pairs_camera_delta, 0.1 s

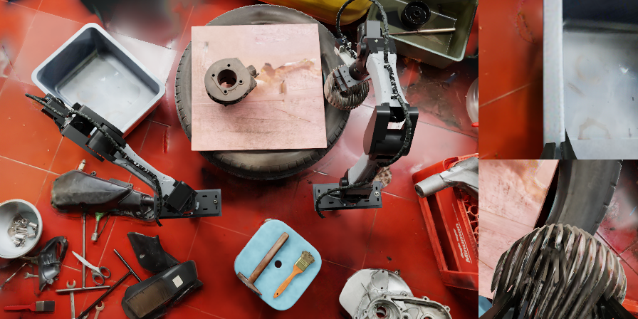R 336 -241 1314, -8 15 99, 90 -41 13, 76. L -578 -152 1499, -34 -23 91, 66 -75 5, 5. Camera 1549, 0 -22 -98

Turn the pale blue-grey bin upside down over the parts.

R: position x=-44 y=-11 z=-30 rotation rx=+3.5 ry=-0.2 rz=+0.0 grip=-40 | L: position x=+7 y=+9 z=+12 rotation rx=-1.5 ry=+1.1 rz=-0.2 grip=-5
